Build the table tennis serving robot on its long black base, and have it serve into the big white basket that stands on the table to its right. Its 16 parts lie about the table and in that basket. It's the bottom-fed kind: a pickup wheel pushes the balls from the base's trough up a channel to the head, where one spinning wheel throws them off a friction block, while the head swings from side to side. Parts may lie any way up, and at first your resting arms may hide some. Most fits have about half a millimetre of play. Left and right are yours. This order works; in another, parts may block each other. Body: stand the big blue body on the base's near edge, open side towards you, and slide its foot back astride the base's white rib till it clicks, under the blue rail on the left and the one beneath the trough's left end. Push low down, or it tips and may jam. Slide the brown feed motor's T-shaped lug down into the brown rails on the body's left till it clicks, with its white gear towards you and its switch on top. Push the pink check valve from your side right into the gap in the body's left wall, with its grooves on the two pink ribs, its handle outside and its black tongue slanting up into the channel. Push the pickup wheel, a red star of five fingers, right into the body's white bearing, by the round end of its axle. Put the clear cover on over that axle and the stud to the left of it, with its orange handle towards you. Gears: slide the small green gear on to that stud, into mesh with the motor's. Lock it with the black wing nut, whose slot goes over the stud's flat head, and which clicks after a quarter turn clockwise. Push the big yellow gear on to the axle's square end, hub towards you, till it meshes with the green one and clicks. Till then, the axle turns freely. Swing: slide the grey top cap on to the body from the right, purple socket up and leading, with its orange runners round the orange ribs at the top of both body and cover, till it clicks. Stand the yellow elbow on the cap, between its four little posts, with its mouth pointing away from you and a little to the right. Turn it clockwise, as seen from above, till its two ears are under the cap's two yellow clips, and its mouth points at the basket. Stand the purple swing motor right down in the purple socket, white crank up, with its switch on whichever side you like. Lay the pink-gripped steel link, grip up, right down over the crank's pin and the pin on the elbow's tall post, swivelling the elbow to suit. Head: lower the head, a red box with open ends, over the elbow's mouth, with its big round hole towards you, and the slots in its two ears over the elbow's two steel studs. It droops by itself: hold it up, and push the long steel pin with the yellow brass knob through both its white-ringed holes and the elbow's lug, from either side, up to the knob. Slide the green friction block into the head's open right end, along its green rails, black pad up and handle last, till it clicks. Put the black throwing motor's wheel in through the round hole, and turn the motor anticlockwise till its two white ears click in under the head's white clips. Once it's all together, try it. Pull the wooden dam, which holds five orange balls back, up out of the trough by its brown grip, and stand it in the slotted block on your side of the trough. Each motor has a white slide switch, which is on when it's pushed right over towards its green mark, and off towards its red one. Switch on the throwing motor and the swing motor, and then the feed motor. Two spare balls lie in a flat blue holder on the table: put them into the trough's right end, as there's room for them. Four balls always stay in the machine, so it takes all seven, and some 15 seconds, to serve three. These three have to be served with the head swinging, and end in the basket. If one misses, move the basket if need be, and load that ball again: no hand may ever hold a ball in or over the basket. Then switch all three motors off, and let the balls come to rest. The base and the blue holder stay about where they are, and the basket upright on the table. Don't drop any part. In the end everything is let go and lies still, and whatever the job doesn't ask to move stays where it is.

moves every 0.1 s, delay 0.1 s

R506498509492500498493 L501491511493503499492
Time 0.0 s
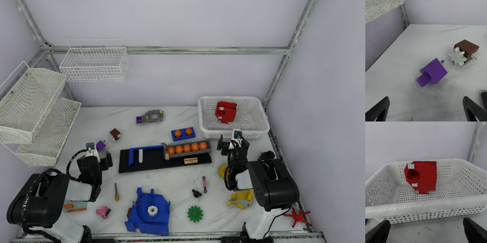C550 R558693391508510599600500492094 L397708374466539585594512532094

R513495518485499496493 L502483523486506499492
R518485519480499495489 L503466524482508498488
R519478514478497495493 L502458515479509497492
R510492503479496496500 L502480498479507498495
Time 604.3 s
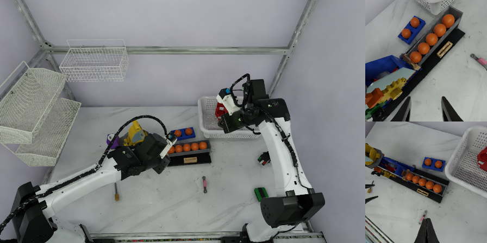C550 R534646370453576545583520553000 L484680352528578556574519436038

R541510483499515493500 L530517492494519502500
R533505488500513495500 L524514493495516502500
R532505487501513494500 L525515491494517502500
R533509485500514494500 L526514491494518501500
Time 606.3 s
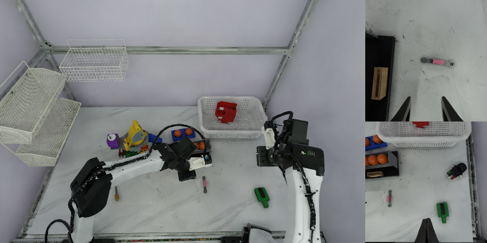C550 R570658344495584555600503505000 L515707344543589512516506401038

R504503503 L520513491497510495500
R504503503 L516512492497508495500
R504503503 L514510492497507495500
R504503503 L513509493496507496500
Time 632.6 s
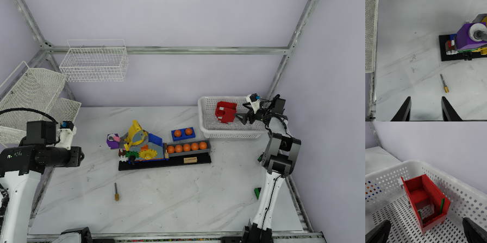C550 R573691434423526559561500579092 L405661341497587550600502502038

R499502500503496502500
R499500499502496502500
R499501499501497502500
R499502498501497502500
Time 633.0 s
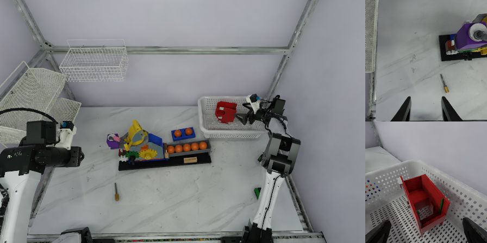C550 R573691434423524559560498580092 L405661341497587550600502502038

R498504498500497502500
R498504498500497502500
R498504498500497503500
R498504498500497503500
R498504498500497503500
R498504498500497502500
R498504498500497502500
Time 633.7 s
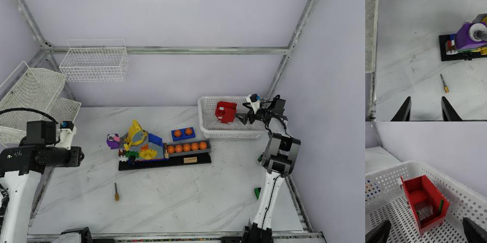C550 R573691434423524559560497580092 L405661341497587550600502502038

R499504498500498502500
R489507505500497502500
R483510511500496503500
R483510512500496503500
R481510512499497503500
R480508510499497502500
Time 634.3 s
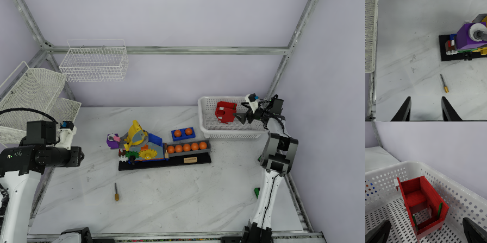C550 R570693437422523558559497581092 L405661341497587550600502502038

R483505511
R486505511
R488507510
R491508507
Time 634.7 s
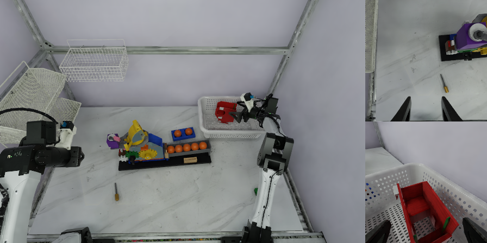C550 R566693439421522556557496582092 L405661341497587550600502502038

R492508507
R492507507
R491507508
R490507509
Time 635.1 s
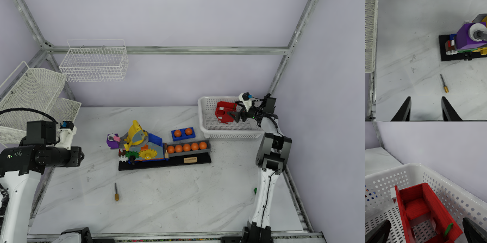C550 R564693441421522557558497582092 L405661341497587550600502502038

R491507507
R494506505
R496506503
R497506503
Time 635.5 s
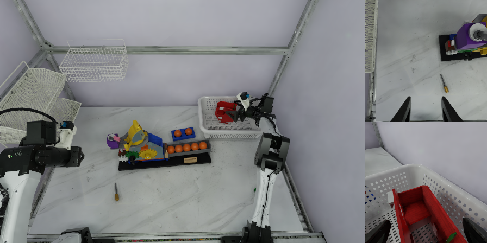C550 R563694442421523556557497582092 L405661341497587550600502502038

R497506503
R497506503
R497506503
R497506503
R497506502
R497506502
R497505502
R497504502
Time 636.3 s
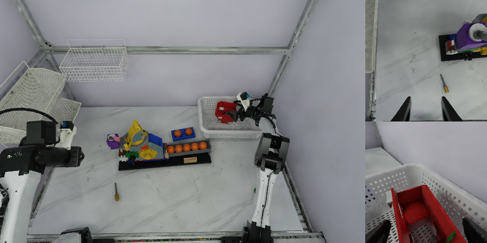C550 R563694442421523557558497582092 L405661341497587550600502502038

R497504502
R497504502
R497503501
R497503501
R498502501
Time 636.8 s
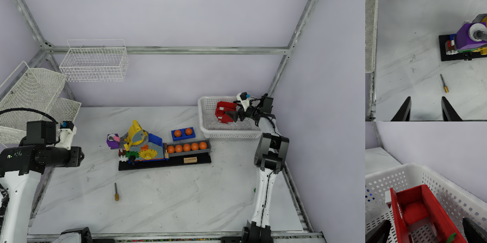C550 R563695442421523556557498582092 L405661341497587550600502502038

R498502501
R498502501
R498502501
R498502501
R498502501
R499502500
R499501500
hold
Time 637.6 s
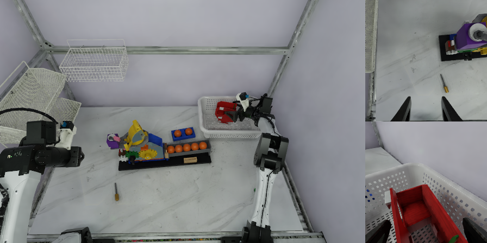C550 R562695442420523556557498582092 L405661341497587550600502502038

R500500500500500500460
R500500500500500500460
R500500500500500500460
R500500500500500501460
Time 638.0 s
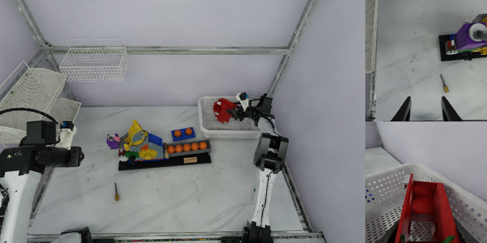C550 R562695442420523556557498582059 L405661341497587550600502502038

R500500500500500501460
R500500500500500500460
hold
hold
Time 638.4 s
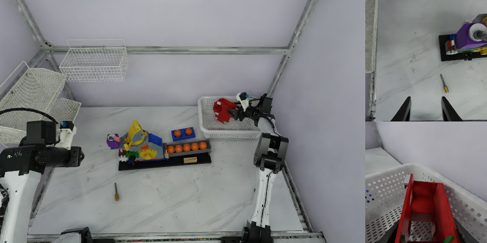C550 R562695442421522556558498582059 L405661341497587550600502502038

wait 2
R500500499500500500514
R500500499500500500507
R500500499500500500506
hold
